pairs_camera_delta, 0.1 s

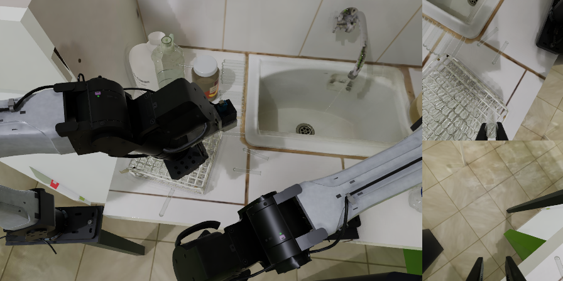R -26 252 492, -42 64 64, -74 -65 16, 23. L -21 25 540, 43 21 88, 43 81 -40, 10. Camera 685, 1 -43 -90

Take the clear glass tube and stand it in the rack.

R: position x=-2 y=+11 z=+3 rotation rx=+2.7 ry=+2.1 rz=-0.9 grip=-1 | L: position x=+4 y=+3 z=+17 rotation rx=-3.3 ry=-8.6 rz=+2.4 grip=-10
